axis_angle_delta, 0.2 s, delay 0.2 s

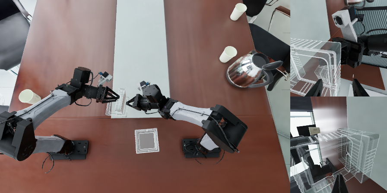R 214 34 95, 13 86 -49, -9 -48 -87, 1. L 226 88 148, -17 -94 -31, -5 -30 95, 48. Camera 4 -40 874, 30 -2 -95, -1 -100 1

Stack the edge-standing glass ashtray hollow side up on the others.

right position: 0.0 0.0 0.0; gripper: 0.0
left position: 0.3 -0.6 -0.8; rotation: 0.81 0.18 0.56 1.9; gripper: 4.8
